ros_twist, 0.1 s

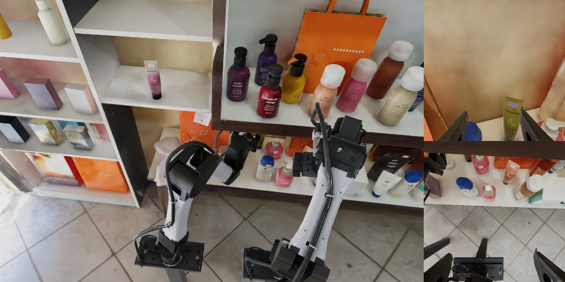R 191 -225 312, 49 -2 -87, 1 -100 3, 92. L 456 -55 186, 97 -26 -1, -26 -97 -2, 57. Camera -287 19 955, 65 7 -76, 11 -99 1

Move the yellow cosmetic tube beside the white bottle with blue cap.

right_twist: {linear: {x: 0.000, y: 0.000, z: 0.000}, angular: {x: 0.00, y: 0.00, z: 0.00}}
right_gripper: {position: 0.092}
left_twist: {linear: {x: 0.000, y: 0.000, z: 0.000}, angular: {x: 0.00, y: 0.00, z: 0.00}}
left_gripper: {position: 0.056}
